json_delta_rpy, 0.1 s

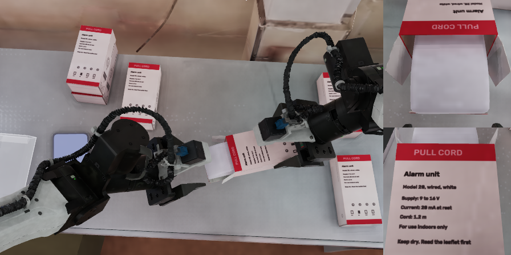R 260 -148 114, -16 61 -78, 97 25 0, 65. L 220 -5 98, 22 -79 -57, -97 -26 -1, 60. Camera 57 -6 801, 32 1 -95, 3 -100 0

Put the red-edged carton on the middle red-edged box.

{"right": {"grip": 0.66}, "left": {"position": {"x": -0.7, "y": 2.1, "z": -1.1}, "rotation": {"roll": 0.1, "pitch": 0.1, "yaw": 0.2}}}
